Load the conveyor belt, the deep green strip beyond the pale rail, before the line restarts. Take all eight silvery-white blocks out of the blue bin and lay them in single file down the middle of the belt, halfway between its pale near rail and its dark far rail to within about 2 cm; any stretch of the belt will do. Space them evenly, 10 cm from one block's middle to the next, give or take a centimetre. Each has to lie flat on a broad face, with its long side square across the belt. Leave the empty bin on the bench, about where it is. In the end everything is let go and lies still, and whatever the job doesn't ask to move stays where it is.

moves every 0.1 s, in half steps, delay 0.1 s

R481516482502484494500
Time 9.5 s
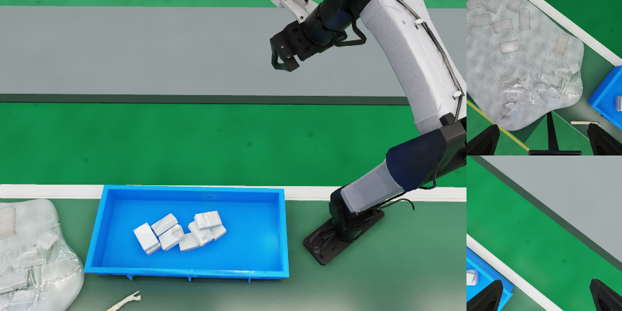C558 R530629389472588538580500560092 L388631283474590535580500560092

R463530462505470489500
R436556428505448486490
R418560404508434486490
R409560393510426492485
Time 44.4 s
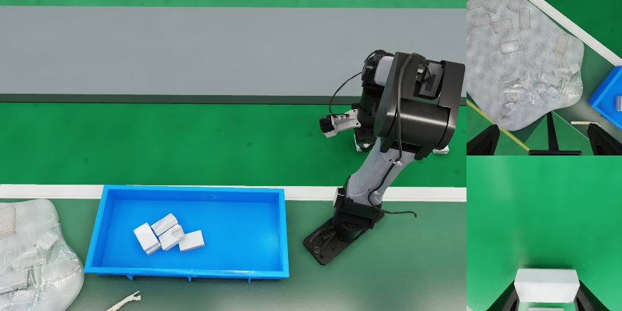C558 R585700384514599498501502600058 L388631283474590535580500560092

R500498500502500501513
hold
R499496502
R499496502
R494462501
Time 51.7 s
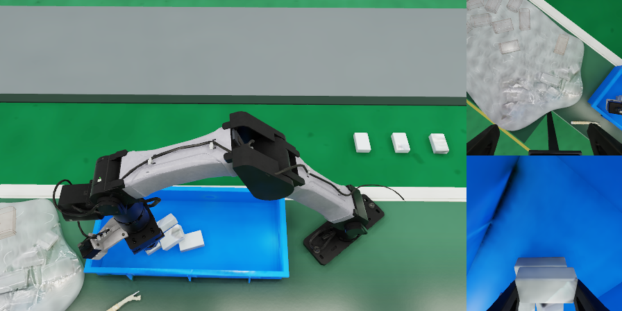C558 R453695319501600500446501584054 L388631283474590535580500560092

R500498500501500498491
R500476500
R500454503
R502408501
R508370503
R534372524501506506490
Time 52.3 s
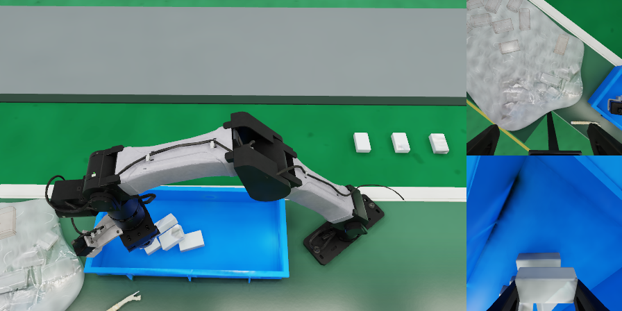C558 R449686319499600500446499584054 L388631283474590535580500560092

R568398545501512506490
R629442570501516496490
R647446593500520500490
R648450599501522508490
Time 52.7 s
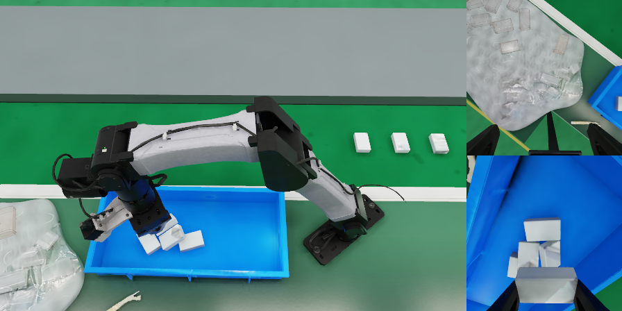C558 R467680327507600500452503588054 L388631283474590535580500560092

R633458595501518516490
R624470589503514517490
R622478587504510515490
R620482591505510518490
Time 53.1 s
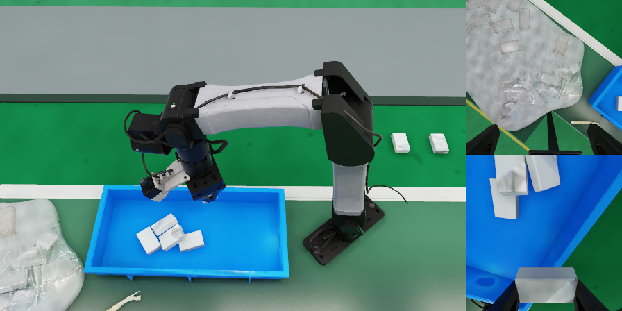C558 R491677342508600498465505593054 L388631283474590535580500560092

R617484594506508519490
R616494596509506519490
R616504593510504517490
R617518591511504515490
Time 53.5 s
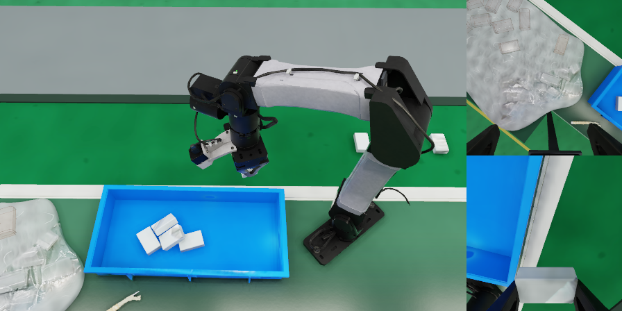C558 R513678357505600497476504597054 L388631283474590535580500560092

R618526592512504514490
R620530594514504512490
R622530595515504510490
R623530593516506509490
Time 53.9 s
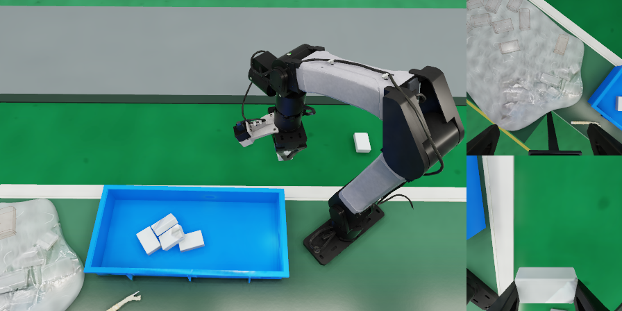C558 R536685371503600495490505599054 L388631283474590535580500560092

R627530591518508505490
R612536578515508503490
R600544567512508501490
R562546541507500500490
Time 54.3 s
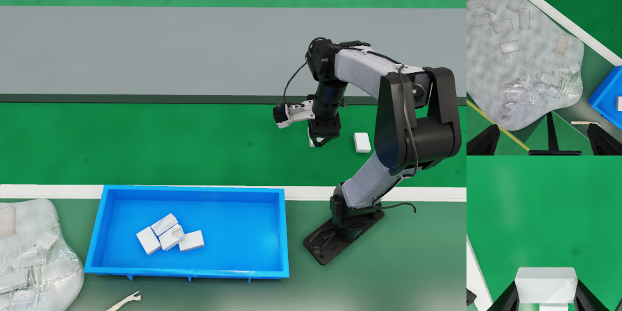C558 R556691382500600498503502600054 L388631283474590535580500560092

R536544522507496500490
R513534506506492499490
R506526502506494499490
R505514503506496499490
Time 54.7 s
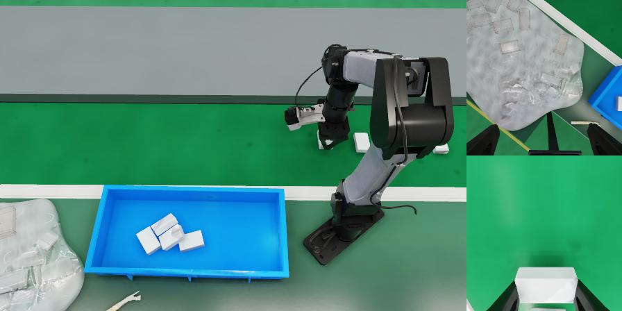C558 R560698384500600496503504600054 L388631283474590535580500560092

R504504505507498500490
R504500505506498499490
R503498502
R504498501
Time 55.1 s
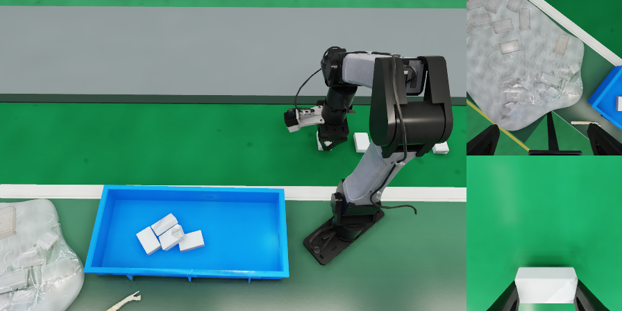C558 R560699384500600497503503600054 L388631283474590535580500560092

R504498501
R504498501
R504496501
R503494502
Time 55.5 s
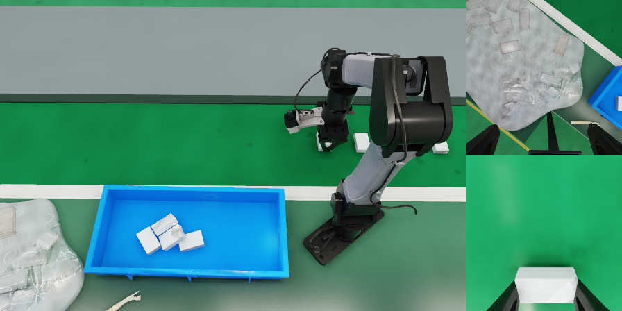C558 R560700384500600497502503600054 L388631283474590535580500560092

R502492504
R502492504
R503494502
hold
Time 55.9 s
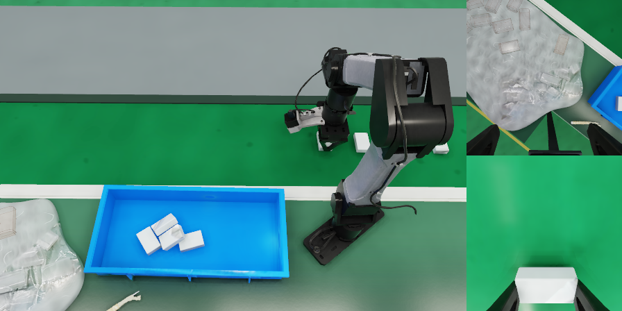C558 R560699384500600498502502600054 L388631283474590535580500560092

hold
hold
hold
R500500500500500500519
R500500500500500500519
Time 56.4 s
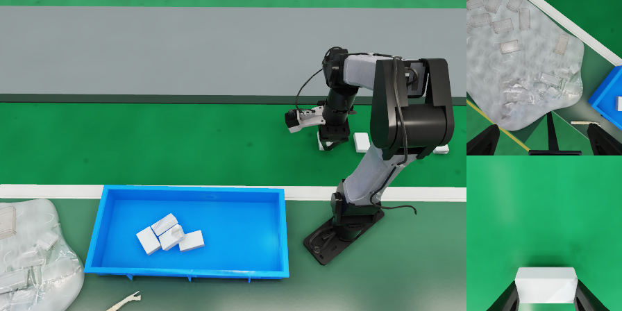C558 R561699384501600499502501600058 L388631283474590535580500560092

R500500500500500500513
hold
hold
hold
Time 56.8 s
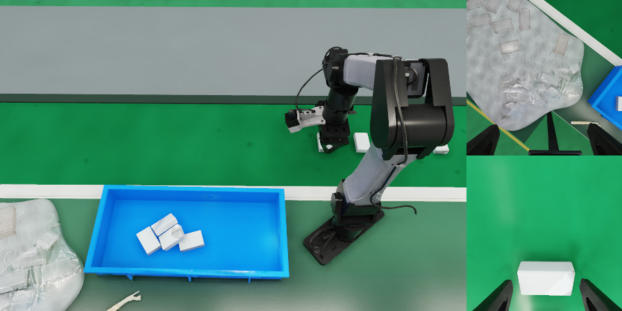C558 R561699384501600499502501600071 L388631283474590535580500560092

R498468499
R498434499
R460408470495502504500
R420398439489504509500
R382418408482498512500
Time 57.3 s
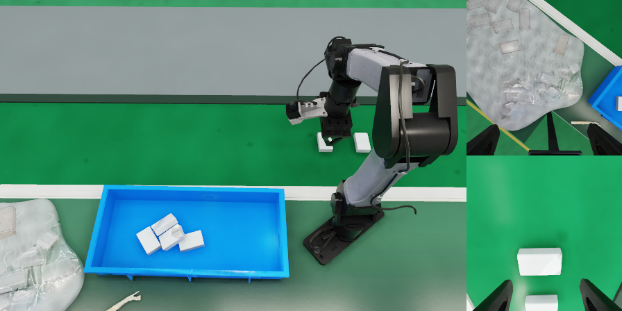C558 R557688385500600504501496600071 L388631283474590535580500560092

R363438392479494512500
R356448395482492515500
R355448401487494515500
R350448407490494518500
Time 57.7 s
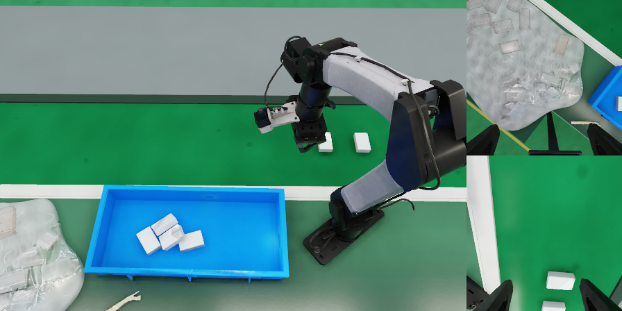C558 R534680371496600501486498599071 L388631283474590535580500560092

R346452410493494520500
R348466406492492519500
R349482402489490516500
R348494404488488514505
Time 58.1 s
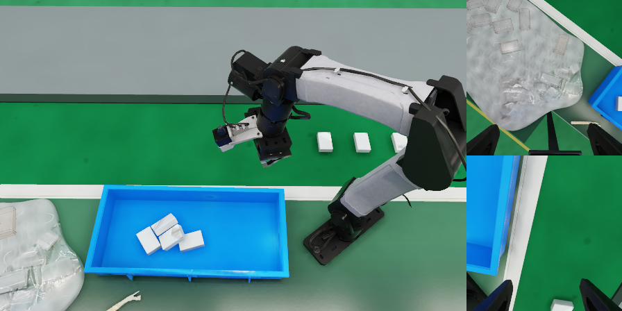C558 R511674356488599500472496596071 L388631283474590535580500560092

R342500405490488515505
R336496407493488517500
R334494406493486520500
R334496406495484518500
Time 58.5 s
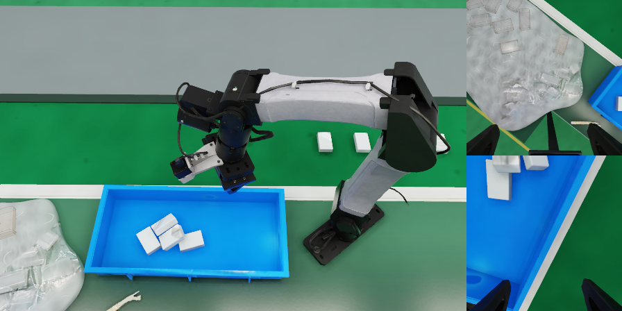C558 R489674341485599497459497591076 L388631283474590535580500560092

R335498404496484517500
R333500403495484518500
R332500402496484519500
R351512416497488518500
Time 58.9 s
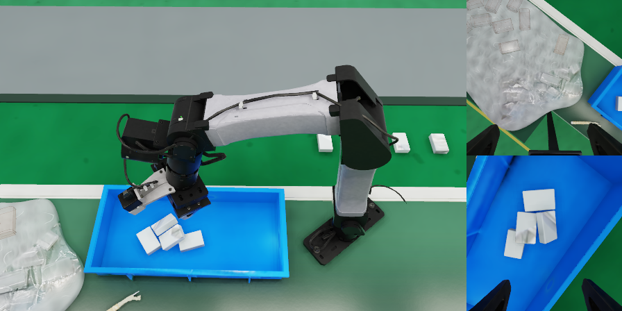C558 R466674326479598494448494585076 L388631283474590535580500560092

R372522428497492515500
R421540452497498508500
R453548470496502502500
R471536482
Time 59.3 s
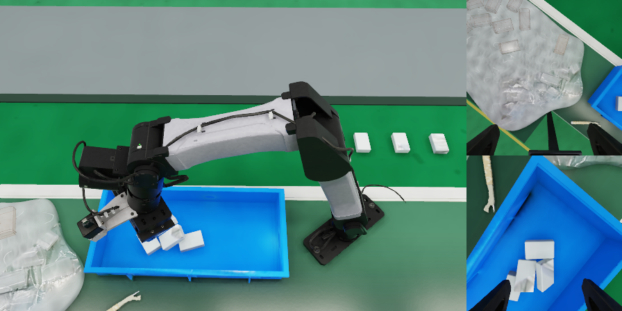C558 R453677319475597493444492583076 L388631283474590535580500560092

R477528484
R481528485
R483528486
R484528484
